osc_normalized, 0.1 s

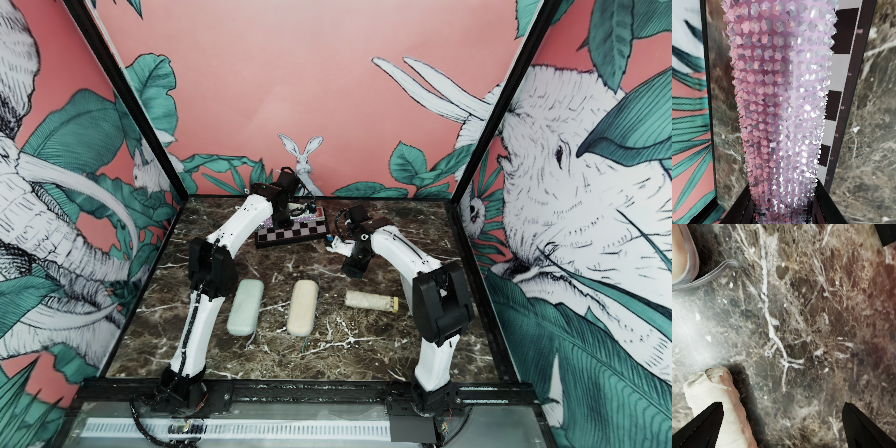R 362 -127 104, 20 14 -97, 91 -39 13, 83. L 532 118 114, 44 7 -90, -87 -22 -44, 36. Camera -119 -60 889, 63 -1 -77, 1 -100 1

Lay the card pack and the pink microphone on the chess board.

[-0.061, -0.036, -0.003, -0.029, 0.032, 0.044, -0.69, 0.000, 0.006, 0.015, 0.005, -0.002, 0.004, 0.54]
